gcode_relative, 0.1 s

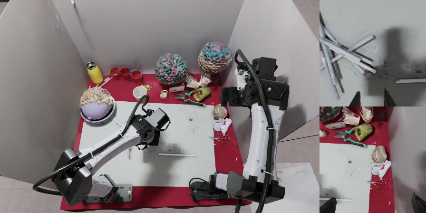R 281 -279 307, 48 -1 -88, -2 -100 0, 92. L 207 58 102, 23 1 -97, -14 -99 -4, 27. Camera -96 5 931, 49 -1 -87, -3 -100 -1

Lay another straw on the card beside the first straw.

T2 G91 G1 X4.9 Y6.3 Z0.2 A0.1 B-0.2 C6.4 S25.8
